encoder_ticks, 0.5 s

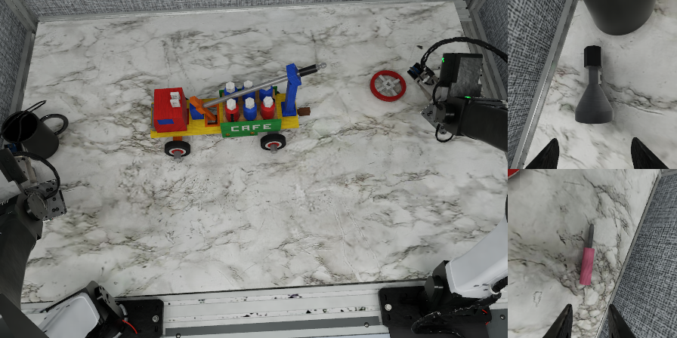R joints -7 102 53 -4 25 -51, 409 -424 55, 50 -48 -72, 38 -62 68, 31. L joints 28 66 29 -19 -11 14, 228 460 61, 38 42 -83, 34 -89 -29, 61. Camera -24 27 790, 38 -1 -93, -5 -100 -1
1969,3204,2652,2008,2329,1473,31,2362,2799,2373,1826,1918,2208,61

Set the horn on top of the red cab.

1969,3204,2652,2006,2329,1473,32,2390,2884,2363,1925,1943,2225,60
